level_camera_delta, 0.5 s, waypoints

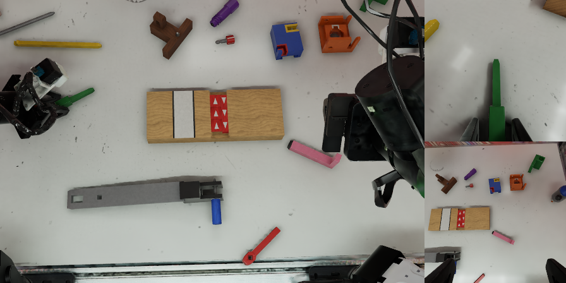R 210 514 212, -2 77 64, 100 0 3, 92. L -265 840 342, 60 72 36, 52 -1 -85, 31. Camera 854, 4 95 31, 100 -4 0

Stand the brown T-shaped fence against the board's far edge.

R500500500 L487466492499500501513
